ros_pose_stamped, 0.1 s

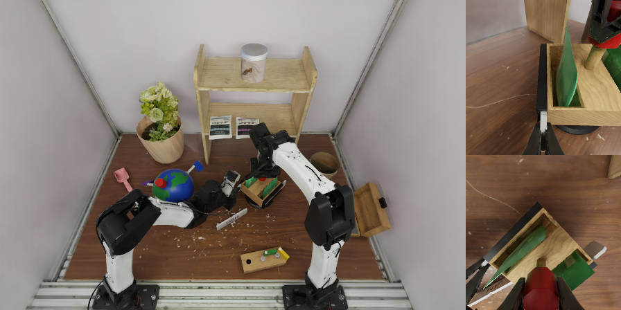R 381 -155 153, 24 0 -97, 1 -100 0, 30. L 365 -57 79, 66 -63 -41, -69 -72 0, 6. Camera -125 -42 883, 64 0 -77, 0 -100 0
right_pose: {position: {x: 0.3811, y: -0.1546, z: 0.1531}, orientation: {x: 0.993, y: 0.006, z: 0.122, w: 0.000}}
right_gripper: {position: 0.0300}
left_pose: {position: {x: 0.3653, y: -0.0573, z: 0.0788}, orientation: {x: 0.778, y: -0.314, z: 0.505, w: 0.204}}
left_gripper: {position: 0.0058}

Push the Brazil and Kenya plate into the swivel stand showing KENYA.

right_pose: {position: {x: 0.3706, y: -0.1540, z: 0.1358}, orientation: {x: 0.996, y: 0.018, z: 0.087, w: 0.003}}
right_gripper: {position: 0.0140}
left_pose: {position: {x: 0.3670, y: -0.0592, z: 0.0811}, orientation: {x: 0.777, y: -0.312, z: 0.505, w: 0.207}}
left_gripper: {position: 0.0000}
